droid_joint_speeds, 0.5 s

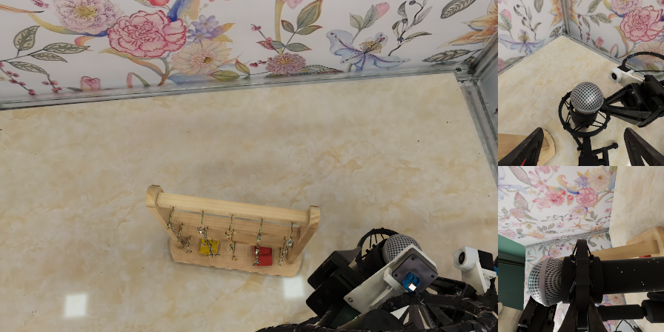R joints -20 88 6 88 -65 109, 285 -245 171, 70 71 4, -13 19 -97, 9. L joints -63 107 96 -22 -10 -7, 281 -169 256, 54 -65 -54, -77 -64 -1, 83. Camera 233 -2 766, 39 -3 -92, -9 -100 -1

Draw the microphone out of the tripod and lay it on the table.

[0.00, -0.04, 0.01, -0.04, 0.00, 0.00, 1.00, 0.00, 0.22, 0.20, 0.03, 0.00, 0.00, 0.17]
